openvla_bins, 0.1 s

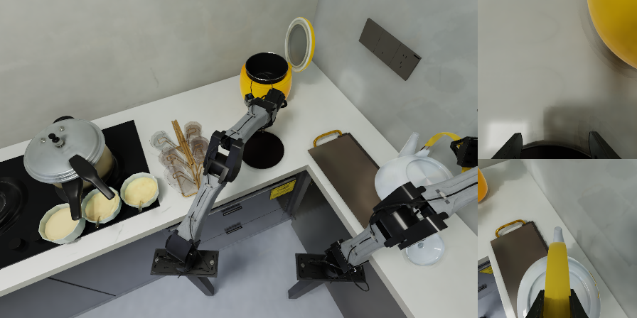R 562 -34 678, 6 -28 96, 100 7 -4, 20. L 57 -144 1110, -23 2 97, 91 -35 23, 61. Camera 900, -1 -54 -84

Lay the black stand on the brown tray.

128 128 128 128 128 128 0 129 130 131 129 128 128 168
